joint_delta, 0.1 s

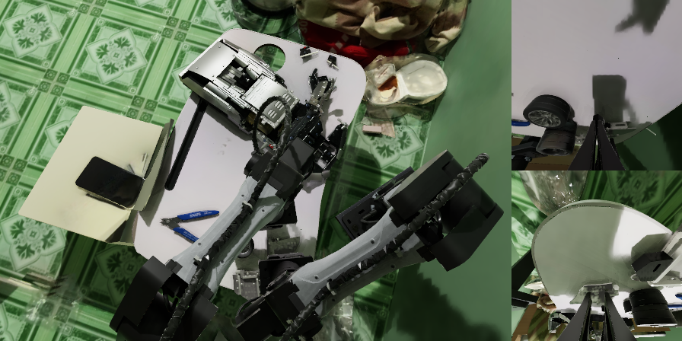R joints 94 101 59 -57 17 -57, 30 -39 24, 30 -12 -95, 47 88 3, 19. L joints -70 123 94 -69 7 -42, 110 -59 32, -17 9 -98, -45 -89 0, 5. Camera 59 5 799, 20 -13 -97, -54 -84 0

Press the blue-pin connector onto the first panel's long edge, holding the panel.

R498519479517504493499 L486512503509501488495
